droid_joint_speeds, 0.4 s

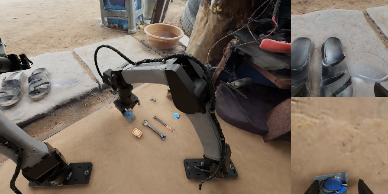R joints 52 130 102 -62 2 9, 272 59 15, 4 -1 -100, 68 -74 3, 52. L joints 41 103 78 -14 21 11, 423 565 173, 78 20 -59, 30 -95 8, 93. Camera -93 8 541, 65 -7 -75, -4 -100 5

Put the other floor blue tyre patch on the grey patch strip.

[-0.09, -0.25, -0.05, -0.19, 0.00, -0.09, 0.44, 0.00, 0.00, 0.00, 0.00, 0.00, 0.00, 0.00]
